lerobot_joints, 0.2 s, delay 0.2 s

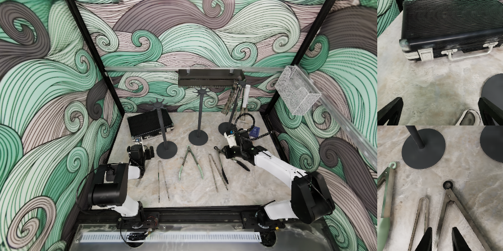R joints 21 82 49 -19 -8 7, 337 -153 114, 53 35 -77, 34 -92 -18, 24. L joints 3 90 23 35 -7 -4, 377 343 64, 85 16 -51, 18 -98 -1, 94. Camera -130 60 887, 65 0 -76, 0 -100 0
{"right_j1.pos": 20.6, "right_j2.pos": 81.8, "right_j3.pos": 48.8, "right_j4.pos": -18.9, "right_j5.pos": -8.2, "right_j6.pos": 7.2, "right_grip.pos": 26, "left_j1.pos": 3.2, "left_j2.pos": 89.7, "left_j3.pos": 23.4, "left_j4.pos": 35.0, "left_j5.pos": -6.8, "left_j6.pos": -3.6, "left_grip.pos": 100}

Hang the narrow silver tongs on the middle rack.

{"right_j1.pos": 32.7, "right_j2.pos": 86.8, "right_j3.pos": 55.4, "right_j4.pos": -31.6, "right_j5.pos": 4.1, "right_j6.pos": 21.7, "right_grip.pos": 26, "left_j1.pos": 3.2, "left_j2.pos": 89.7, "left_j3.pos": 23.4, "left_j4.pos": 35.0, "left_j5.pos": -6.8, "left_j6.pos": -3.6, "left_grip.pos": 100}
